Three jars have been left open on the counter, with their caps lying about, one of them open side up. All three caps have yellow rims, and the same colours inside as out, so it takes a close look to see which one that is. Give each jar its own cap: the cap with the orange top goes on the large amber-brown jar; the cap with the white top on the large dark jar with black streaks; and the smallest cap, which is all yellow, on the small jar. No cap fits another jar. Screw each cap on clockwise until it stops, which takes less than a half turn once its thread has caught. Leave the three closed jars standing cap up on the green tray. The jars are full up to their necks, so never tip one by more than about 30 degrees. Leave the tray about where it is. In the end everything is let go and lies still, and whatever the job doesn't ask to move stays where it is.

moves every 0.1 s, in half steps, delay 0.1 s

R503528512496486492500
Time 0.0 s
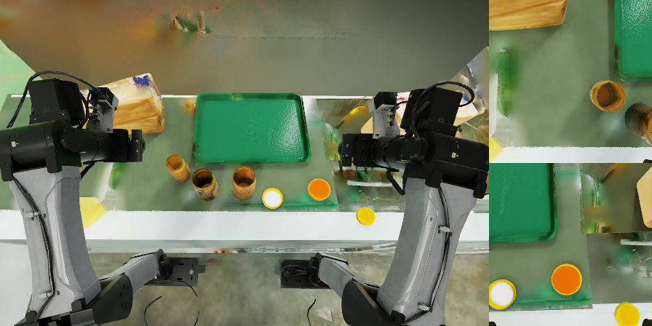C567 R572628313501588548600499498092 L433631315500589546600500501092

R503554526491472484500
R505598526479458481500
R505622524473450478500
R505636516469444476500
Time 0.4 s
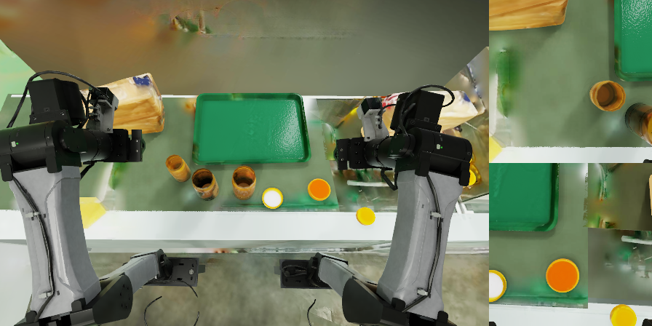C567 R572639314499592540599497509092 L433631315500589546600500501092

R503638512471442476500
R502634508473440478500
R504634506475438479500
R504634502475438481500
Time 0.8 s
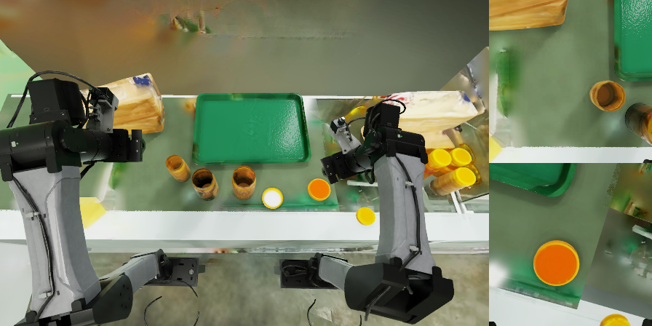C567 R571663314498598521593494536092 L433631315500589546600500501092

R502634498475438483500
R499624490477444485500
R497614484477448489500
R499580486483460491500
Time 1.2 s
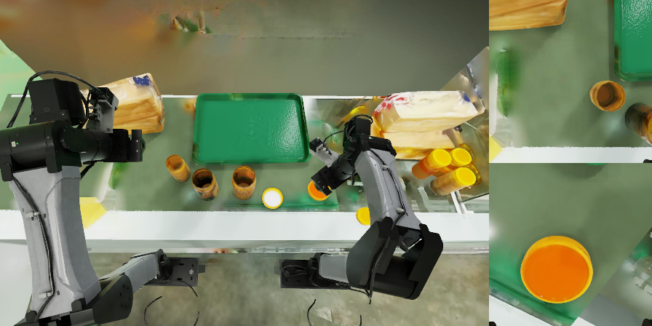C567 R571685312499600505579497561092 L433631315500589546600500501092

R499550490490472493500
R498516492496484498500
R493496488496492502500
R493494486494496502500
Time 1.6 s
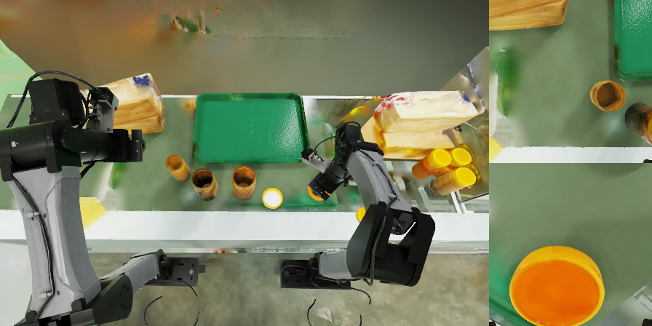C567 R571693312501600502572498570092 L433631315500589546600500501092

R495494484494496502500
R495494484494496502500
R495494484494496502500
R495494484494496502500
R495494484494498502500
R495494486494498502500
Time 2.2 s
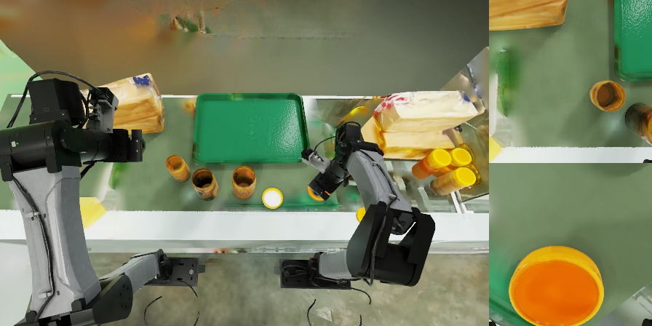C567 R571693312501600502571498570092 L433631315500589546600500501092

R495494484494498502500
R495494484494498502500
R495494484494498502500
R495494484494498502500
R495494484494498502500
R495494486
R495494490
R498494496
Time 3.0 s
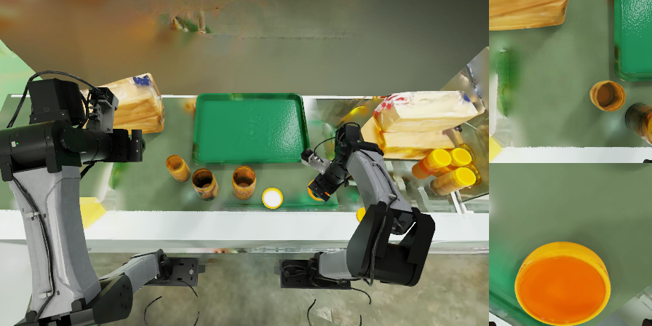C567 R570693310501600500571500571092 L433631315500589546600500501092

R498494500
R498494504
R498494504
R498494506
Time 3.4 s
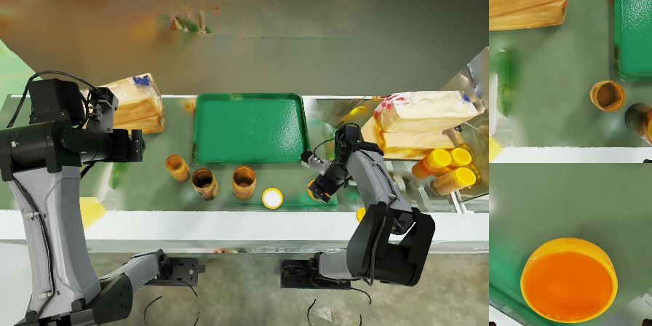C567 R570693309500600498571501571092 L433631315500589546600500501092

R498494506
R498494506
R498494506
R498494506
R498494506
R498494506
R498494506
R498496506
R498498504
hold
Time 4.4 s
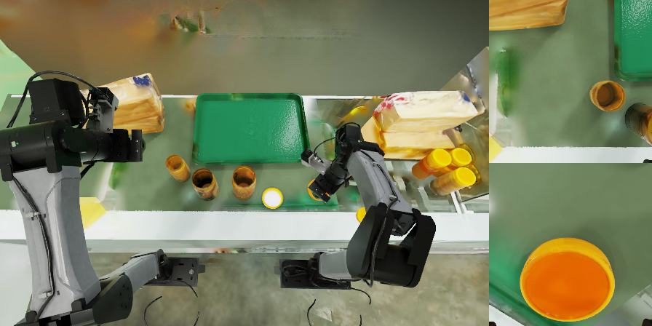C567 R570692310500600499571500571092 L433631315500589546600500501092

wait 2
R496518506502500500500
R495534510504502500500
R495536510
R494546506
R494550502
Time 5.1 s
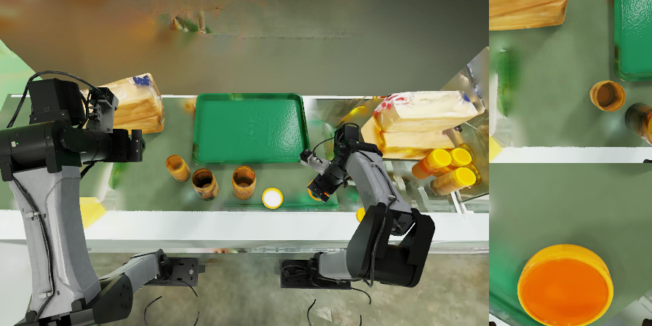C567 R570693310500600501570499571092 L433631315500589546600500501092

R494550500
R496548500
R498546500
R498548498496504500500
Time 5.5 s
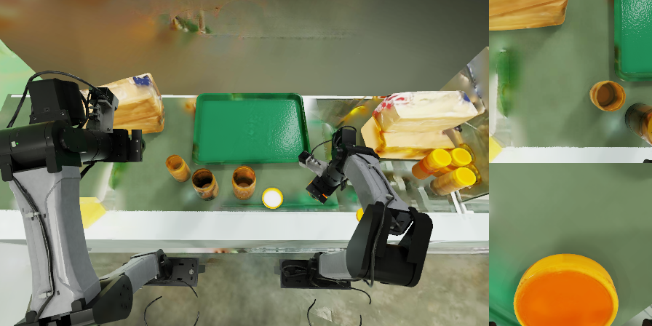C567 R569696311501600502570498572092 L433631315500589546600500501092

R498548494494504500500
R498546494494504500500
R498536494494504500500
R500528492494502500500
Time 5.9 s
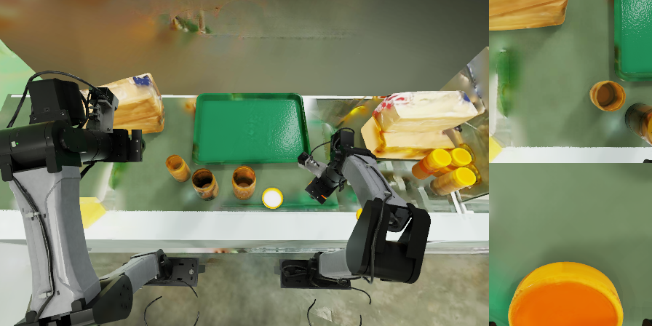C567 R569698310501600502570498572092 L433631315500589546600500501092

R500526494494502500500
R500526494
R500526494
R500526494494502500500
R500526494494502500500
R500522494
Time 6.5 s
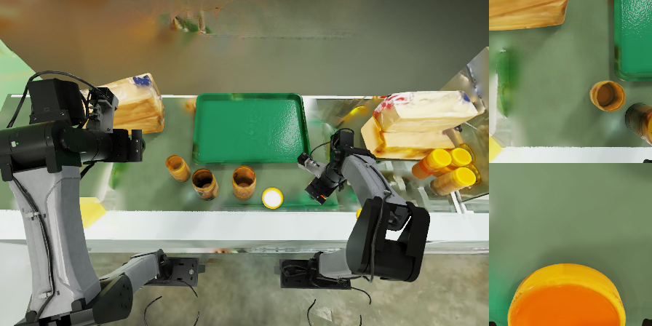C567 R569699310500600501570499572092 L433631315500589546600500501092

R500516496
R500508498
R500506500
R500504498
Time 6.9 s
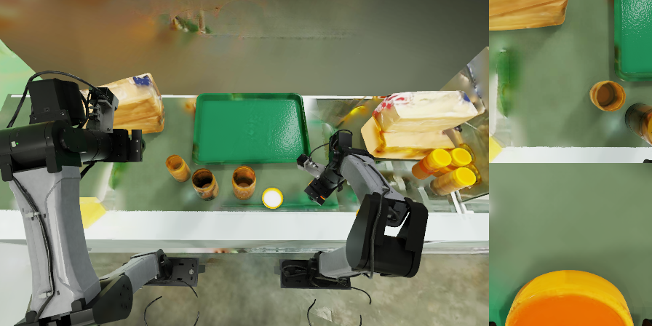C567 R569701310500600500570500572092 L433631315500589546600500501092

R500504498
R500506498
R500504498
R500504498
R500506496
R500504496
R500504498
R500504498
R500504498
R500504498
R500504498
R500504498
R500504498
R500504498
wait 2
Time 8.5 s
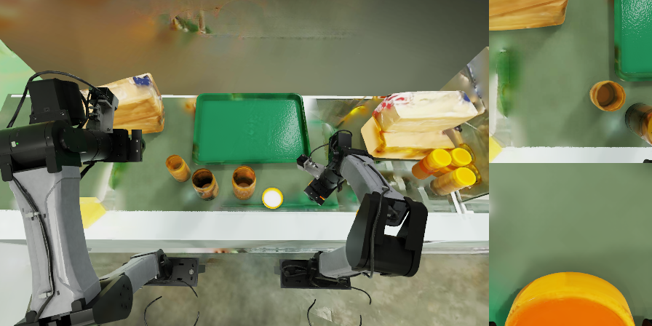C567 R569702310500600499570500571092 L433631315500589546600500501092

hold
hold
R500500500500500500460
R500500500500500500460
R500500498500500500460
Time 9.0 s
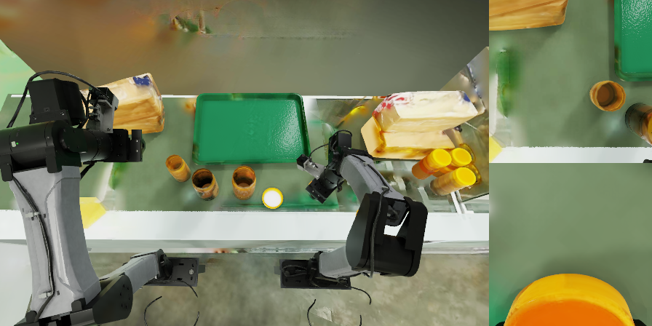C567 R569702310500600500570500571074 L433631315500589546600500501092

R500500498500500500460
R500500498500500500460
L501510518499514516500
L502518536498528532500
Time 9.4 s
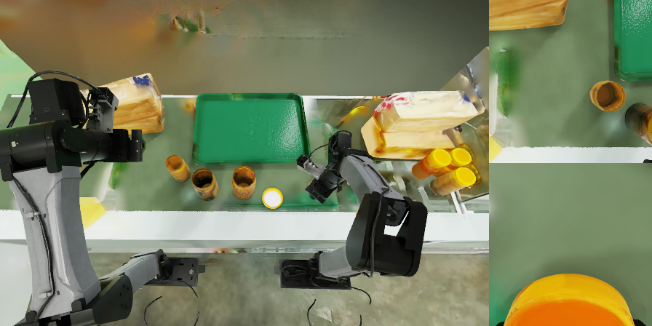C567 R569702309500600499570500571074 L433631315500589546600500501092

L527528549494548544500
L545534554493562550500
L563536549493568554500
L571534546497570556500
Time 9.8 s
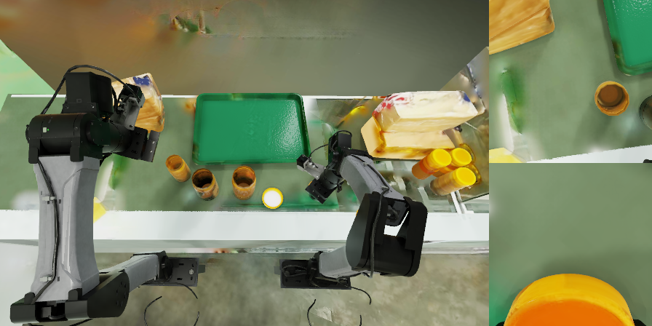C567 R569702309500600499570500571074 L440635321495590544596517476092

L576532540499572558500
L578534538499570558500
L578534532499570560500
L578536526499568562500
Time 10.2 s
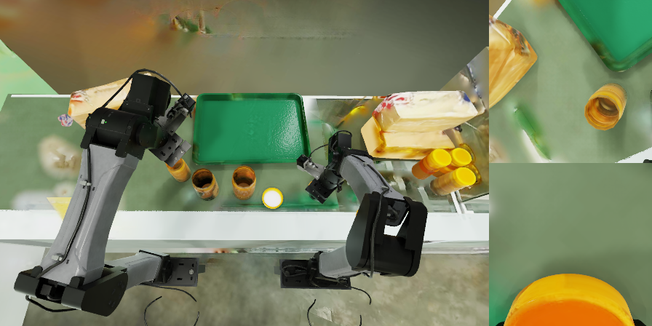C567 R569702309500600499570500571074 L454639325491589545576535445092

L577538514502568564500
L576536506502566564500
L576536492502566564500
L575534484502566564500
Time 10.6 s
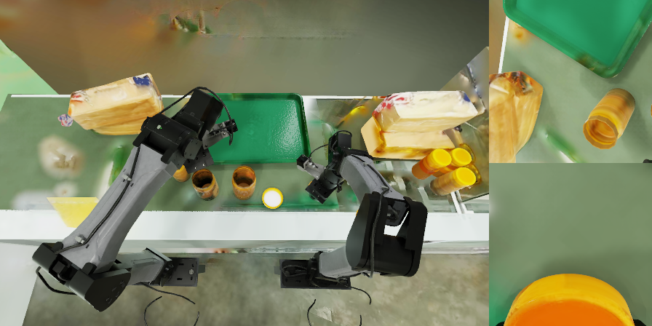C567 R569702309500600499570500571074 L471646325484586549532552420092

L574534470501568562500
L574534462503568562500
R498480502500498500490 L571534450503568562500
R494464502500494500490 L571536444505570562500
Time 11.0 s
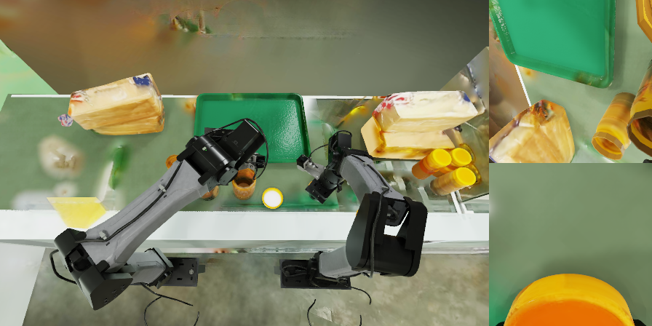C567 R569702309500600499570500571074 L487651318481581556485554417092

R472426508500474500490 L569540438507570562500
R451388513502456500490 L567542436511568561500
R423362518502432500490 L561548440516566563500
R404358505496418502490 L557552445520564565500
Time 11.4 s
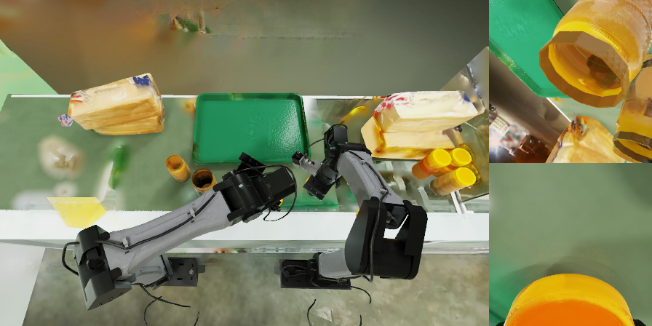C567 R564694312500600501561499579074 L500658306485575565442546433092

R393368488492410502490 L546562457524558569500
R390376476490408505490 L538568470528554571500
R392384466498408508490 L518574495530542570500
R394390464507408512490 L503576514532532570500
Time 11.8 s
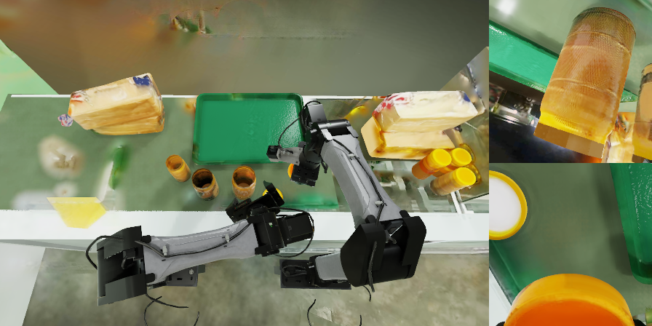C567 R545674316498600505521495598074 L510669297486565575413528460092

R394410464509408510490 L486566533532518562500
R390418470510406507490 L474556540529510554500
R389446484502408500490 L472532536522506539500
R389474494496410492490 L474514528518504529500
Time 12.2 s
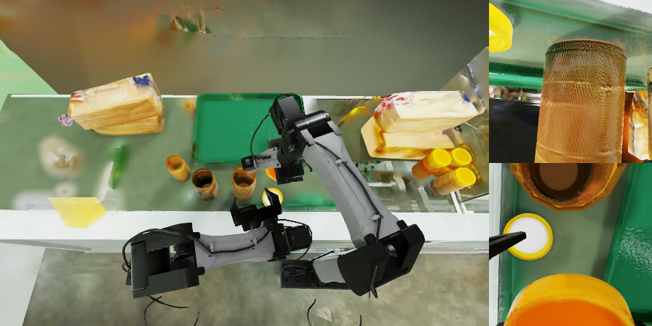C567 R529663313492599509481490598074 L510681299479553582405508470092

R406510501487424483490 L481496515511502519500
R424530500483434475490 L484488505505502514500
R460522498487454479490 L484490501503502514500
R486508499493468482490 L484492501503502514500
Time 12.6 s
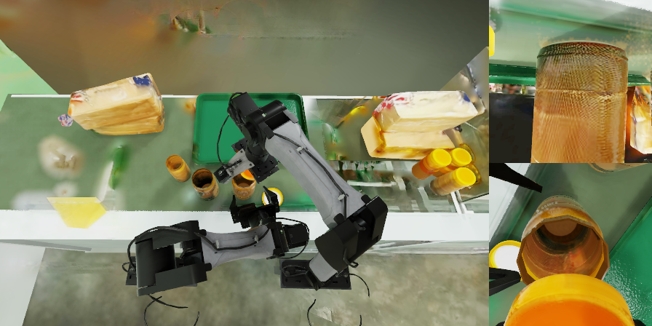C567 R508663314493600502441494581074 L509683301477548584404505471092

R508496498497482486490 L484492501503502514500
R514492499497488488490 L484492501503502514500
R512494499497490490490 L484492501503502514500
R512498499497492490490 L484492503503502514500
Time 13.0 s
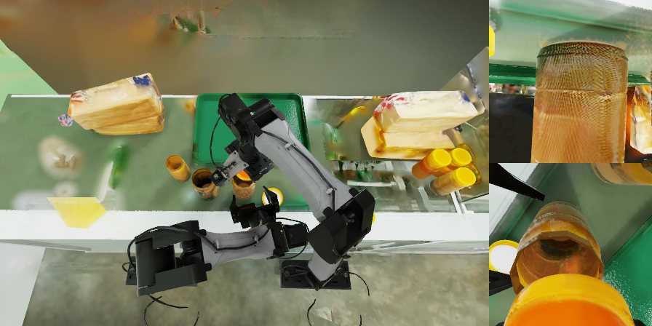C567 R506663314496600501435497576074 L509683301477548584404505471092

R510498499497492490490 L484492501503500514500
R510498499497494490490 L484492501503500514500
R510498499498494492490 L486492501503500512500
R510498501498494492490 L488494503503500510500
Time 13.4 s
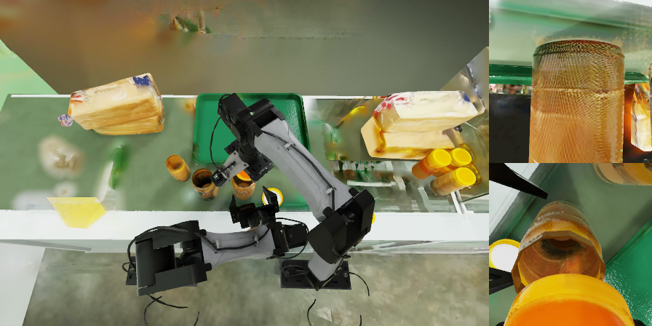C567 R506663313497600501435497576074 L508683301476548585404503472092

R510498501498494492490 L490494503502500508500
R510498501498494492490 L490494503502500508500
R510498501498494492490 L490494503502500508500
R510498501498494492490 L490494503502500508500
R510498501498494492490 L490494503502500508500
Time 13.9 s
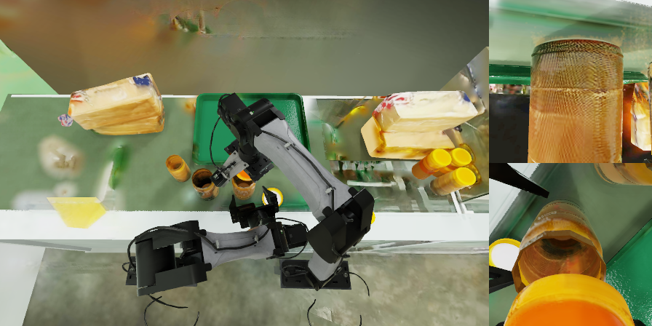C567 R506663313497600501434497575074 L508683301476548585404502472092

R508498500500496494490 L490494503502500508500
R506498498 L492496500502500508500
R504498498 L494498500
R504498498 L496500500
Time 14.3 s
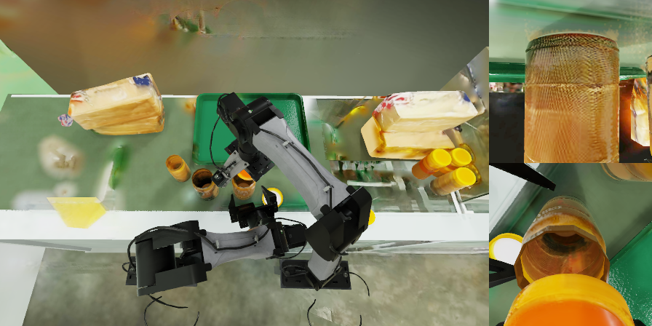C567 R507663314500600500433500574074 L507682301475546585404500472092

R504498498
hold
hold
hold
hold
